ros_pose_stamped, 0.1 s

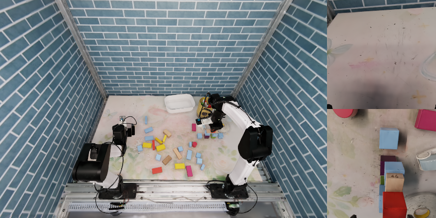R 334 -253 143, -1 -1 -100, 100 4 -1, 46. L 381 320 97, 91 13 -40, 9 -99 -11, 94. Camera -122 62 884, 64 -1 -77, 0 -100 1
right_pose: {position: {x: 0.3345, y: -0.2529, z: 0.1434}, orientation: {x: -0.694, y: -0.720, z: 0.007, w: 0.000}}
right_gripper: {position: 0.0458}
left_pose: {position: {x: 0.3810, y: 0.3203, z: 0.0971}, orientation: {x: -0.837, y: -0.009, z: -0.543, w: 0.071}}
left_gripper: {position: 0.0942}

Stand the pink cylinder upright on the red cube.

right_pose: {position: {x: 0.2981, y: -0.2249, z: 0.1434}, orientation: {x: -0.709, y: -0.706, z: 0.007, w: 0.001}}
right_gripper: {position: 0.0511}
left_pose: {position: {x: 0.3810, y: 0.3206, z: 0.0972}, orientation: {x: -0.837, y: -0.010, z: -0.543, w: 0.072}}
